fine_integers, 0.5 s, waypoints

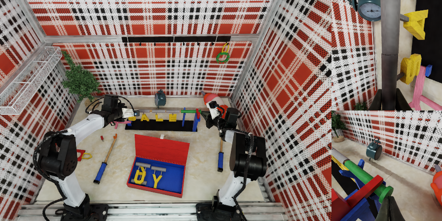R 472 -283 152, 76 59 -27, 62 -79 0, 0. L 498 170 150, 72 -21 -66, -67 4 -74, 18. Camera -124 -61 882, 65 -1 -76, -1 -100 0
47246,-28313,15219,-21069,-7252,-16033,0,49803,16994,14970,-16614,18933,-9630,1783

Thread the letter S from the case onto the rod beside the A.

47241,-28299,15245,-21044,-7271,-16059,0,50282,14975,15039,-16606,19061,-9786,1284
